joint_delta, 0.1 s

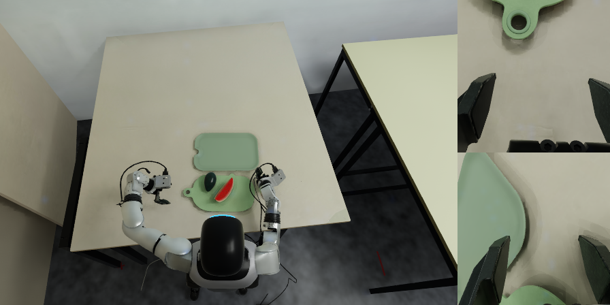R joints -25 -13 -10 10 82 31 -47, 408 -153 35, 78 9 -62, -49 -52 -70, 60. L joints -61 74 -73 38 -41 -14 -84, 279 243 82, 3 -57 -82, -100 -9 2, 81. Camera -132 -14 1154, 50 1 -87, 4 -100 1

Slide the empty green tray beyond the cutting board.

R536443435407604567439501 L500500500500500500500501
